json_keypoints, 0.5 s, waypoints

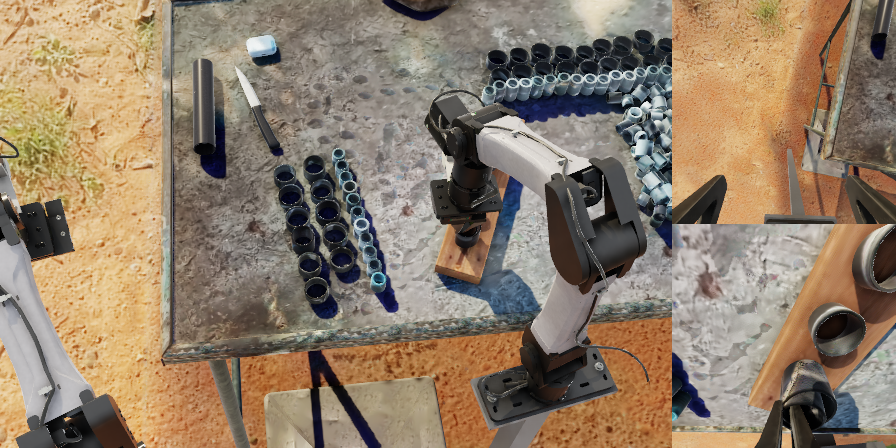R 268 -264 69, -1 0 -100, -16 -99 0, 7. L 281 362 295, 46 1 -89, 3 -100 0, 92. Camera -361 130 1255, 50 -15 -86, -28 -96 0
{"right": {"points": [269.7, -264.3, 189.4, 270.1, -251.1, 69.3, 265.7, -277.7, 69.4]}, "left": {"points": [226.0, 360.6, 401.8, 282.4, 306.0, 295.2, 279.3, 417.9, 295.0]}}

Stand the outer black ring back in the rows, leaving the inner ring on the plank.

{"right": {"points": [271.8, -264.5, 188.0, 273.7, -242.9, 68.1, 267.2, -284.4, 67.9]}, "left": {"points": [225.9, 360.5, 402.0, 282.3, 305.8, 295.3, 279.3, 417.8, 295.2]}}
